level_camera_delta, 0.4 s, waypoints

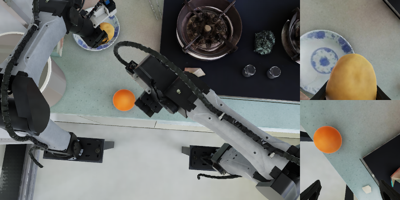R 6 675 145, -26 95 19, 63 2 78, 93. L -169 709 356, 30 93 23, 64 -2 -77, 59. Camera 816, 0 98 18, 100 0 0

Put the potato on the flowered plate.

R422542484499485495500 L435510577503480501493
